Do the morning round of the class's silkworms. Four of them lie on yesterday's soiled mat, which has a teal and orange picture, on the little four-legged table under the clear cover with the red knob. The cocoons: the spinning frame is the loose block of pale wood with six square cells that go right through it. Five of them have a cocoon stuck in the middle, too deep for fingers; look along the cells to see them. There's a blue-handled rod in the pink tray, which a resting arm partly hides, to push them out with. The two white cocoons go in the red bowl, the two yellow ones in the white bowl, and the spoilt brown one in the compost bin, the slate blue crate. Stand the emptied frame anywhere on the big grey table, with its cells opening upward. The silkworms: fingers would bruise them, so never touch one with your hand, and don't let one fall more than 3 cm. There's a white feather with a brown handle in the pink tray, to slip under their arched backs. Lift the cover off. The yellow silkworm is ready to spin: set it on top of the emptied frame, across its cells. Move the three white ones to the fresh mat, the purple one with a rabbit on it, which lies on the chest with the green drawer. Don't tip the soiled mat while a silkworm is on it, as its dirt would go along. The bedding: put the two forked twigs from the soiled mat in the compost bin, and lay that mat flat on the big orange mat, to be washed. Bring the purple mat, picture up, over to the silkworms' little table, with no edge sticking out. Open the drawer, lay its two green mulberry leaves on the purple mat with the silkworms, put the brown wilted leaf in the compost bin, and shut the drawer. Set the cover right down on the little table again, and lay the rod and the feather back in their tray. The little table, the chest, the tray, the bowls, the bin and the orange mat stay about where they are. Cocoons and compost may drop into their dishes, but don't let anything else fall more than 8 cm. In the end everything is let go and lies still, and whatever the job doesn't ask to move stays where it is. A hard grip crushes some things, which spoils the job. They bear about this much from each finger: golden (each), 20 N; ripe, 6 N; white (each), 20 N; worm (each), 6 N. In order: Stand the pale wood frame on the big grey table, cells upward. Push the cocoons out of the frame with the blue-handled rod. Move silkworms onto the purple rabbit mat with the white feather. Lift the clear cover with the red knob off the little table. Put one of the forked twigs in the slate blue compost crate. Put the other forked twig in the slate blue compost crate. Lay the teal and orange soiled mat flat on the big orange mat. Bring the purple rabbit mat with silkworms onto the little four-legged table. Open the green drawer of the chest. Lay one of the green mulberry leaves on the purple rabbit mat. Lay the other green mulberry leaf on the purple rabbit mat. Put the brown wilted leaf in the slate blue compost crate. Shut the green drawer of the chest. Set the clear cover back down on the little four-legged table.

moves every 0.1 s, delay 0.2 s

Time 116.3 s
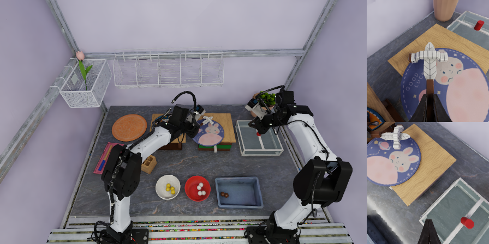C550 R573669384455577546571500570000 L517681395563559552565498424009

L501505506498497502492
L500505507498497502492
L501506507499497502492
L500506507499497502492
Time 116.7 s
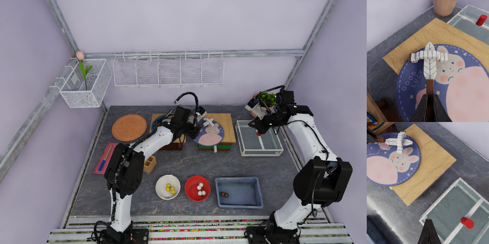C550 R573669384455577546571500570000 L517683394561561550565497424009

L500504507499497501492
L500501507500497501492
L500499507500497501492
L500497507500497501492
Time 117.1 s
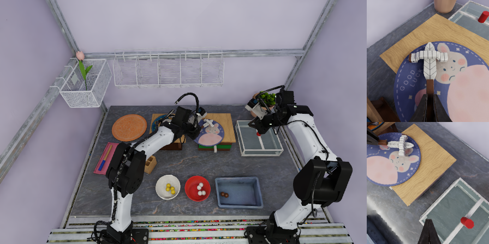C550 R573669384455577546571500570000 L518686395561563549565497424009

L500497506501497501492
L499498506501497500492
L499500505
L499500504
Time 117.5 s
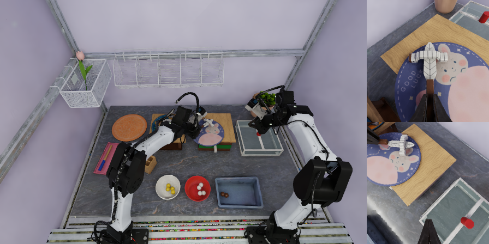C550 R573669384455577546571500570000 L518685395560563550565498424009

L500499503
L500498502
L500497502
L501497501
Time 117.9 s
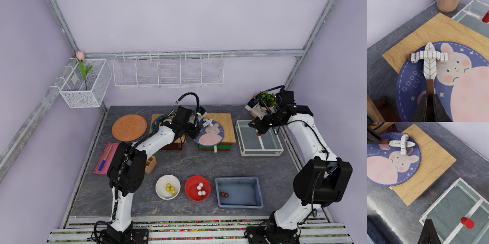C550 R573669384455577546571500570000 L517686396559563551567498426009

L501497501
hold
hold
hold
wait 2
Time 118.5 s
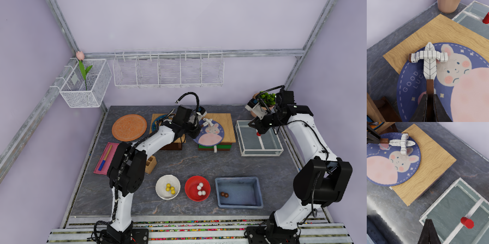C550 R573669384455577546571500570000 L517685396559563551567498426009

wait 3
L500501497499500500492
L501503495
L501505494498500501492
L501508494
L500511494497500502492
L499514495497500502492
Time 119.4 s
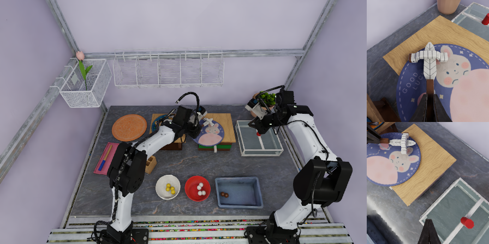C550 R573669384455577546571500570000 L518685396559562551567498425009

L498514495497499502492
L498514495497499502492
L498514495497500502492
L498514495497500502492
L497514495497500502492
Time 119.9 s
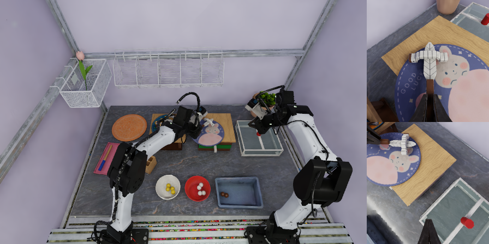C550 R573669384455577546571500570000 L518685396559562551567497426009

L498513496497500502492
L498510497
L499505498
L499502498
hold
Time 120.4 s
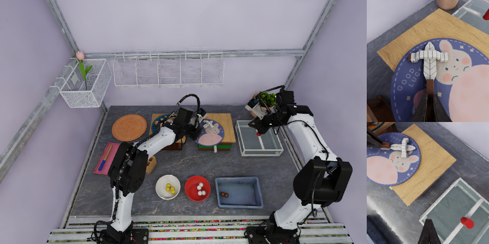C550 R573669384455577546571500570000 L518688395558564550567497426009

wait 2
L498499501
L497499501
L494499500
L492498499
L490498494
L488496491
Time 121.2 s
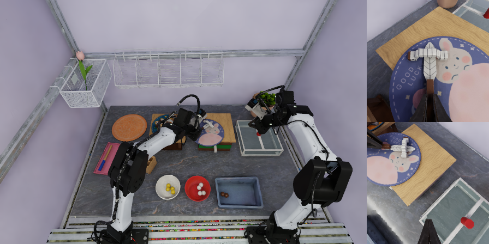C550 R573669384455577546571500570000 L518689394558565549567496426009

L485495488
L483495486
L482495486
L482495486
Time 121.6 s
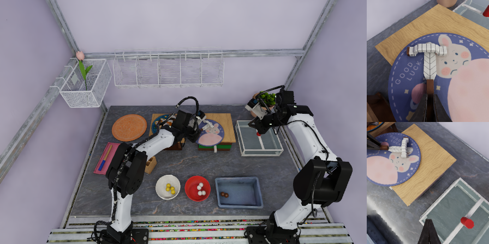C550 R573669384455577546571500570000 L516690392558564550567497426009

L479497483
L476499480498501502492
L479488483
L482478488499501502492
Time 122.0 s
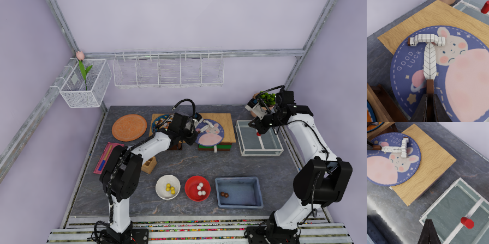C550 R573669384455577546571500570000 L512690388559564550567496426009

L485464490
L485451491500500501492
L479448493501495500492
L472451495503489499492
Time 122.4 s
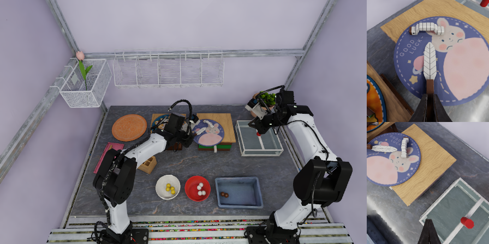C550 R573669384455577546571500570000 L507687384556568547568495427009

L460467493502482500492
L452481493500476501492
L447492493498473501492
L445494495498471501492
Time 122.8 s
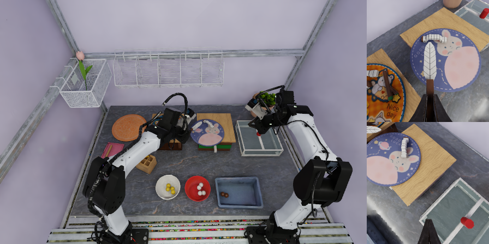C550 R573669384455577546571500570000 L500676382551566555576496435009

L445492496500470500492
L445489496501470500492
L448490497502470499492
L451491500502471499492
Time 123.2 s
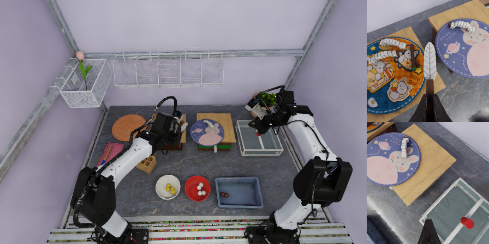C550 R573669384455577546571500570000 L485677379533569564590497457009

L464492500502478499492
L473497502502485499492
L479500502503489499492
L484504504503493499492
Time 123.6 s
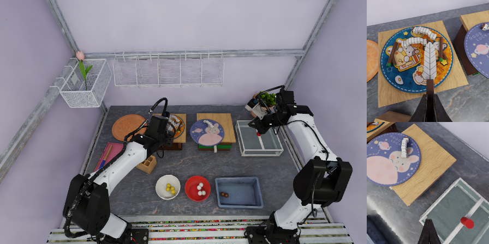C550 R573669384455577546571500570000 L476678379519569570597497477009

L490502506504495499492
L494498508505497499492
L495496508505498499492
L495498507504498499492
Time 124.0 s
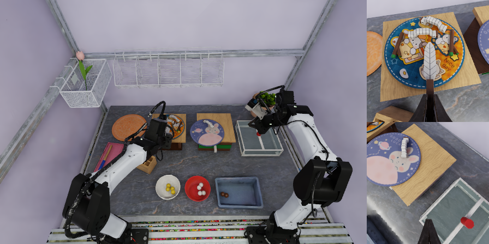C550 R573669384455577546571500570000 L473682379516570570598497481009

L495501506502498500492
L494503506
L494505505
L493506505
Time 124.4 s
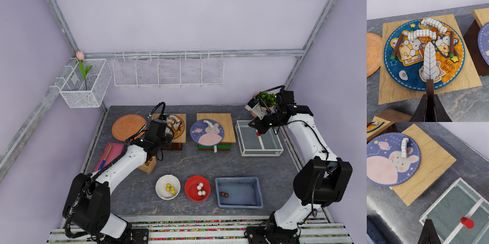C550 R573669384455577546571500570000 L473683379516569571598497481009

L494503505
L495500505
L495497505
L495497505
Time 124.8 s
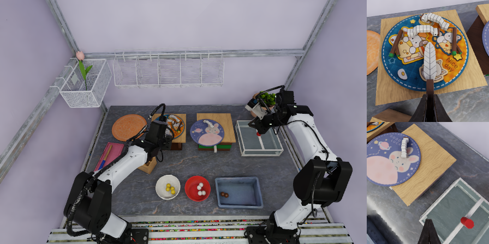C550 R573669384455577546571500570000 L473685379515569570598497481009

L495497504
L495497504
L495498503
L496498502
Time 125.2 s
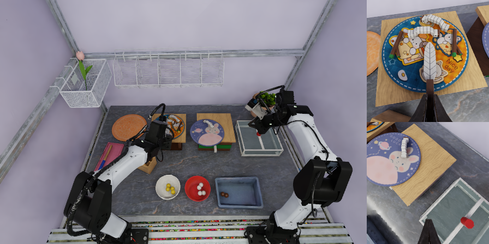C550 R573669384455577546571500570000 L473685380515569571598497482009

L498499501
hold
hold
hold
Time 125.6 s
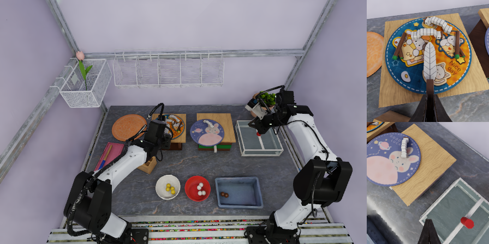C550 R573669384455577546571500570000 L472684381514568572598497483009

L500501502
L500501505
L500503507
L500505508
L500504508
L500502509
L501501510
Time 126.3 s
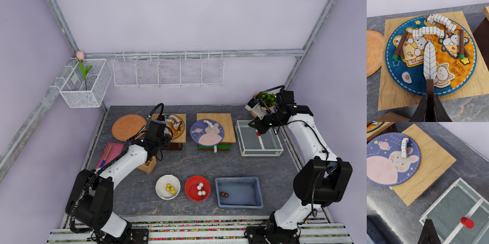C550 R573669384455577546571500570000 L471687382513569571599498484009

L503501510
L505500511501503499492
L506497512501503499492
L506497513501503499492
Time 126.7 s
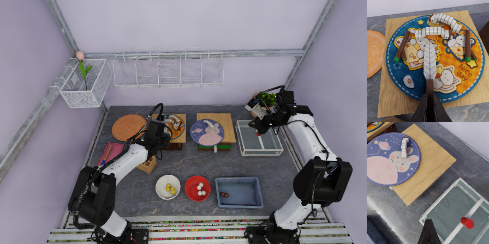C550 R573669384455577546571500570000 L470688384513568572599498485009

L506497513
L506497512
L506497512
L507497512
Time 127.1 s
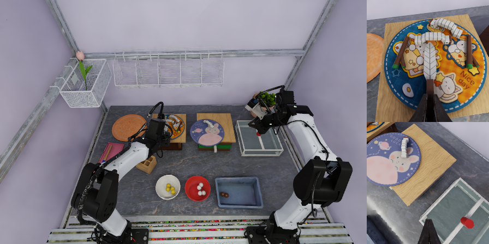C550 R573669384455577546571500570000 L470689387513568572599498484009

L507497513
L506496513501502499492
L506496513502502499492
L505491509504502499492
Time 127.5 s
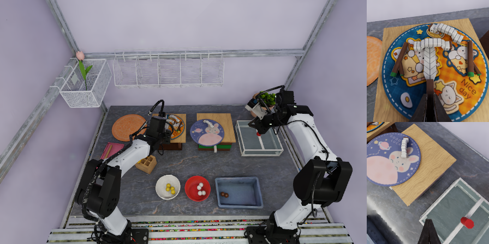C550 R573669384455577546571500570000 L471689391513568573599498484009

L505486507506502498492
L505478504508502498492
L504472502508503498492
L508468499508506498492
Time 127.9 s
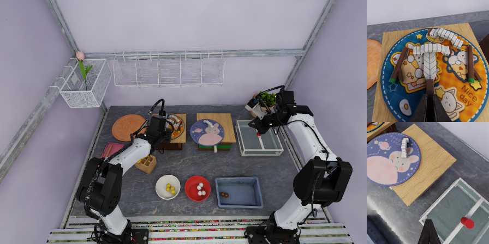C550 R573669384455577546571500570000 L472688393514565575599498484009

L514463497509509498492
L526467496508514498492
L536474495506518497492
L547479494505523497492
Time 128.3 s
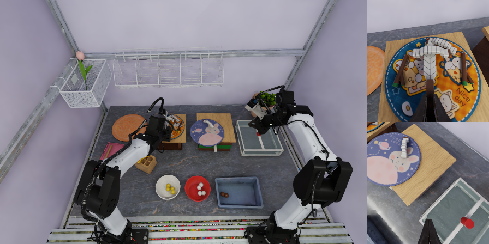C550 R573669384455577546571500570000 L472683393516562577598499480009

L556480493504527497492
L545480497505522497492
L546484497504523497492
L548490495502525498492
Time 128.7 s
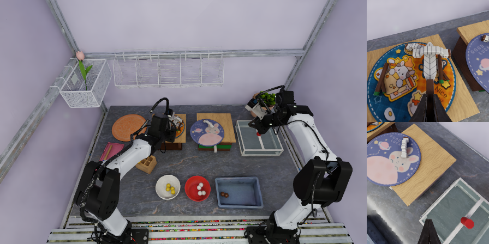C550 R573669384455577546571500570000 L484680391532560574592498462009

L541491496502521498492
L539491494502520498492
L534492492501519499492
L536492492501520499492
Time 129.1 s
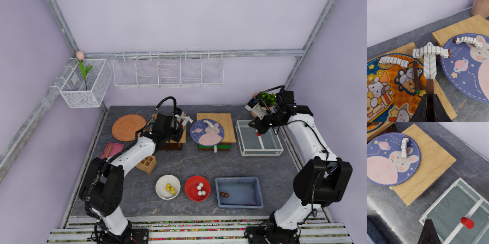C550 R573669384455577546571500570000 L493680390544559567585497447009

L538493491500521499492
L536499490499520500492
L534504491498518501492
L526503492498514501492
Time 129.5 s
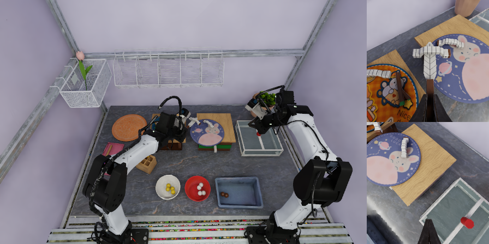C550 R573669384455577546571500570000 L501680389554559560576497435009

L519507494497510502492
L513507495497506502492
L511508497497504502492
L510504497498504501492
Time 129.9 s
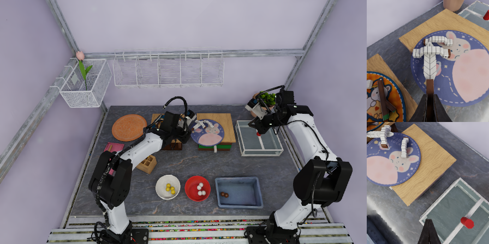C550 R573669384455577546571500570000 L505683389557562554570498429009

L509503498498504501492
L509501499499503500492
L509502499499503500492
L509504498499503501492
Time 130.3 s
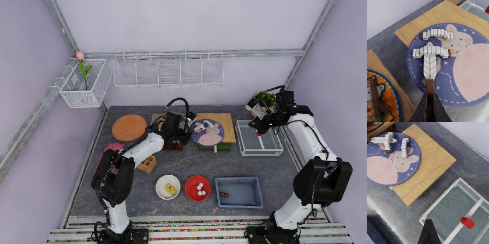C550 R573669384455577546571500570000 L505687388556564552570497429009

L509505498498503501492
L509504498499503501492
L509501498499503500492
L509498498500503500492
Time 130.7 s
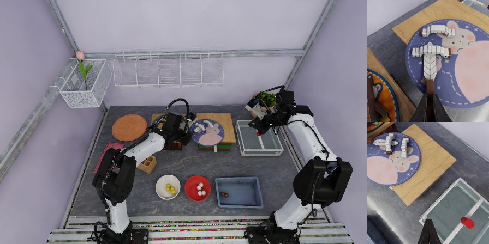C550 R573669384455577546571500570000 L506689388555566551570497429009

L509498498500503500492
L508498498500503500492
L509498498500503500492
L507498498499503500492
L505498498
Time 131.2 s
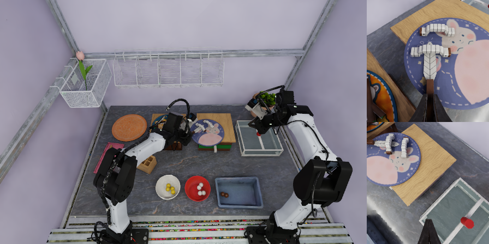C550 R573669384455577546571500570000 L507689388556566551569497428009

L502498499
hold
hold
hold
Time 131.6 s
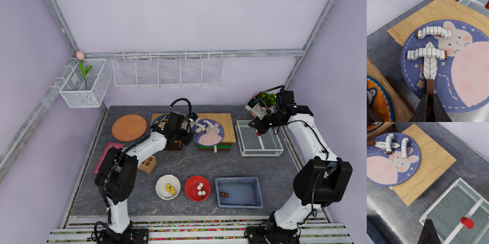C550 R573669384455577546571500570000 L508688388556566550568497427009

hold
hold
hold
L498500501
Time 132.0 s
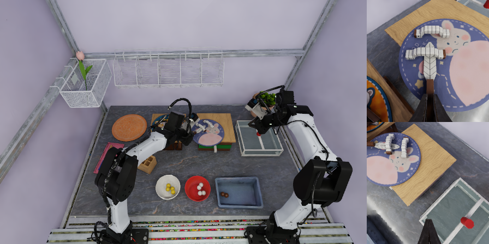C550 R573669384455577546571500570000 L508689388557566549568496427009

L497500501501502500492
L496499502
L495499502
L491499500
L488499498
L486500494
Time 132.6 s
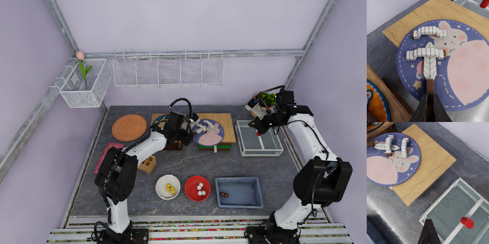C550 R573669384455577546571500570000 L508688388558566548566496425009

L485500489
L483498486
L481497484
L481498484
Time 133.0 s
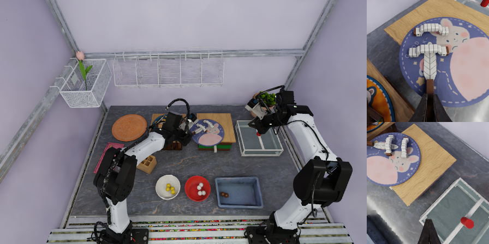C550 R573669384455577546571500570000 L506689386559566547565496424009

L481498484
L479498482
L477499480499499501492
L480484484
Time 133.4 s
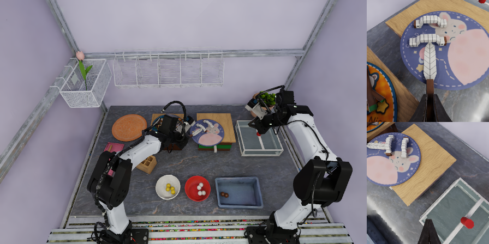C550 R573669384455577546571500570000 L502689383559566547565496424009

L484468489
L483458493500498501492
L481450497
L469462502501496500492
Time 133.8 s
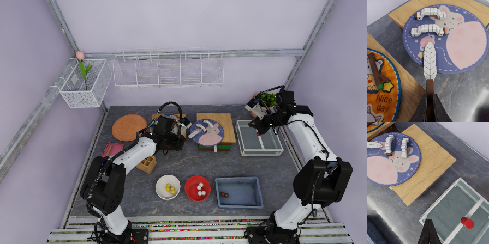C550 R573669384455577546571500570000 L498685380557568546566495425009

L459477505499495501492
L456491506498495502492
L457495507498495502492
L459493509499496501492
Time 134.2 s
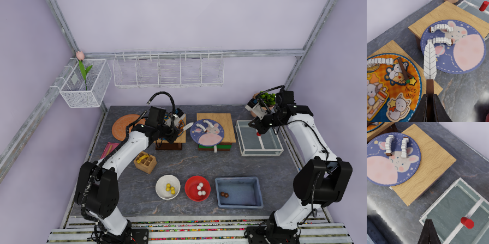C550 R573669384455577546571500570000 L487676383554568550570496429009

L459492511500496500492
L470494508
L471499508500498501492
L471503509499498501492
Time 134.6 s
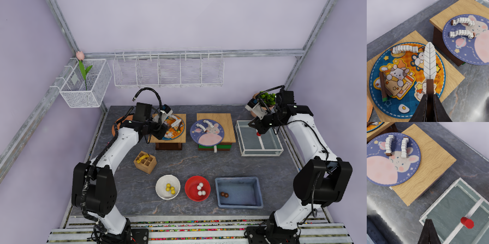C550 R573669384455577546571500570000 L473674388550568553575496434009

L471503510
L475507511500497500492
L484511509501498500492
L493509506
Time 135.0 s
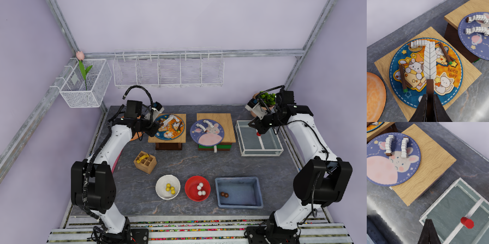C550 R573669384455577546571500570000 L465675392548569554577497436009

L497512505
L498515503
L499518502
L499516502
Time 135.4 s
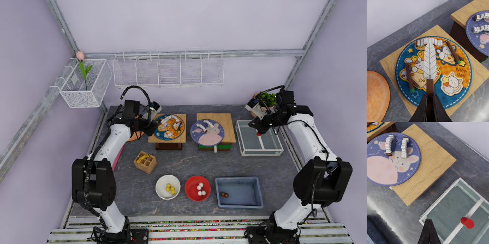C550 R573669384455577546571500570000 L464677393548568555577497436009

L499514501499499500492
L500512500
L500514498
L500516497498499500492
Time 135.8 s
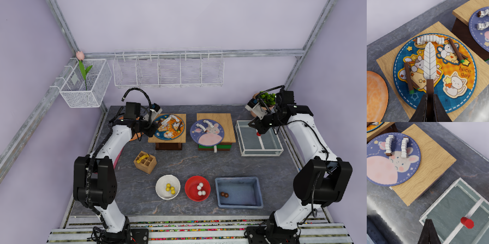C550 R573669384455577546571500570000 L464680394548569555577497436009

L499516498
L499512499
L499509498
L499508498
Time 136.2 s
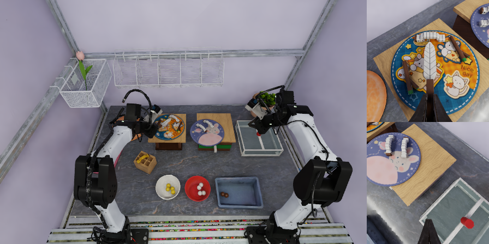C550 R573669384455577546571500570000 L464683394548569554577497436009

L499507498
L498506498
L499502499
hold
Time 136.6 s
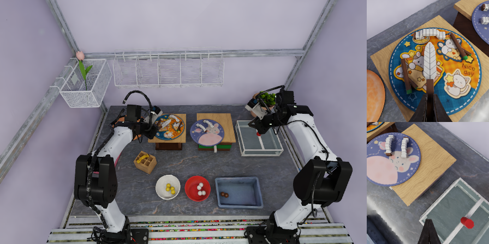C550 R573669384455577546571500570000 L464684394548570554577496436009

hold
hold
hold
hold
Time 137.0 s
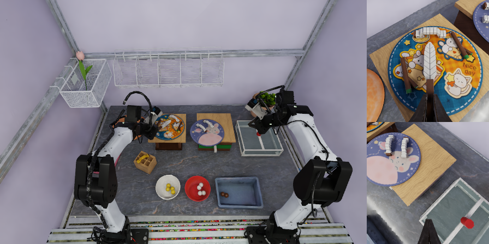C550 R573669384455577546571500570000 L464685394547570554578496437009

hold
L501499502501501499492
L503500505503501499492
L504502507503501499492
L506505507503501499492
L506507507
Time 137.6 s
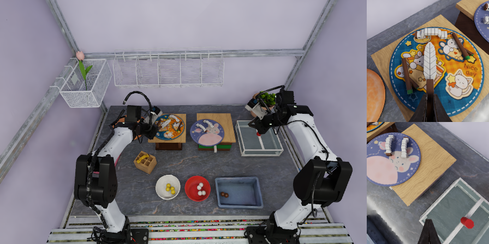C550 R573669384455577546571500570000 L464685394547569556578497437009

L507510506
L508510506
L508509507
L508508508
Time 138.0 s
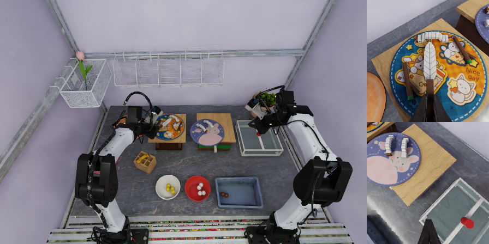C550 R573669384455577546571500570000 L465686396548567557578498437009

L508505510
L508502512500500499492
L509497514
L509497514
